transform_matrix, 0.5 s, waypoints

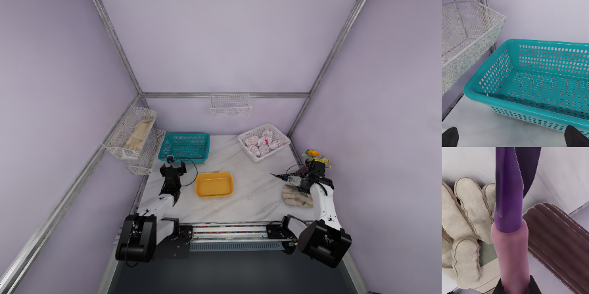R 219 -425 133, 36 -26 -90, 85 -29 43, 20. L 344 345 166, 92 32 -23, 31 -95 -7, 96. Camera -127 54 891, 64 -1 -77, -1 -100 0
right matrix: 0.372 0.854 0.363 0.219 0.921 -0.291 -0.259 -0.425 -0.115 0.430 -0.895 0.133; gripper: 0.020
left matrix: 0.242 0.308 0.920 0.344 0.003 -0.949 0.316 0.345 0.970 -0.074 -0.231 0.166; gripper: 0.096

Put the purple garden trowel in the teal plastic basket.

right matrix: 0.425 0.866 0.264 0.243 0.899 -0.438 -0.014 -0.350 0.104 0.243 -0.964 0.157; gripper: 0.007
left matrix: 0.264 0.171 0.949 0.350 0.049 -0.985 0.164 0.317 0.963 0.004 -0.269 0.171; gripper: 0.090
